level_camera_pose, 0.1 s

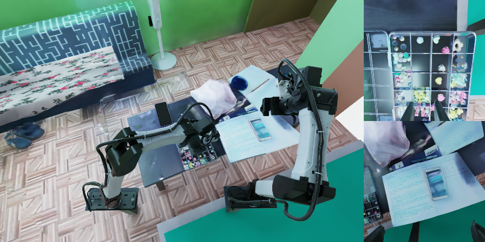R 356 611 421, 1 88 48, 100 -2 2, 92. L 74 858 363, 25 96 11, 31 2 -95, 21. Camera 926, 0 86 51, 100 0 0
R589653355501588548600498502092 L519714341525596511531502405021

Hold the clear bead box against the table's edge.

L519716340524597510532502405021
